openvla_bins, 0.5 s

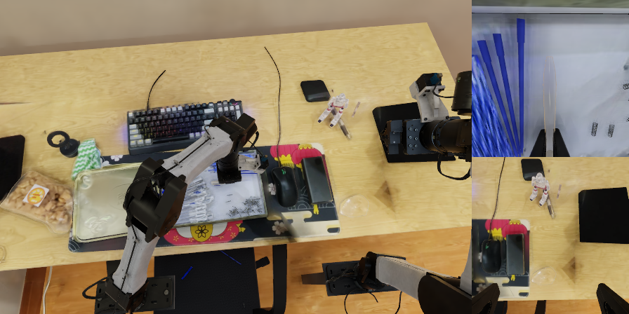R 369 -48 642, -2 -9 100, 100 -7 1, 95. L -22 69 913, 0 53 85, 12 84 -52, 8. Camera 1214, -1 -39 -92

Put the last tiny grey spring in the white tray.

128 128 128 128 128 128 255 130 129 113 127 131 130 62
